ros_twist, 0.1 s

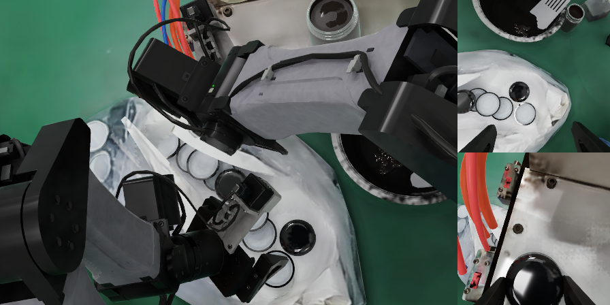R 365 76 323, 56 2 -83, 7 -100 3, 59. L 202 118 195, 13 -56 -82, -89 -43 16, 80. Camera 18 -5 1013, 36 15 -92, -24 -94 -25

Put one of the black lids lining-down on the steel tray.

right_twist: {linear: {x: 0.000, y: -0.002, z: 0.005}, angular: {x: 0.00, y: 0.00, z: 0.00}}
right_gripper: {position: 0.052}
left_twist: {linear: {x: 0.000, y: 0.000, z: 0.000}, angular: {x: 0.00, y: 0.00, z: 0.00}}
left_gripper: {position: 0.080}
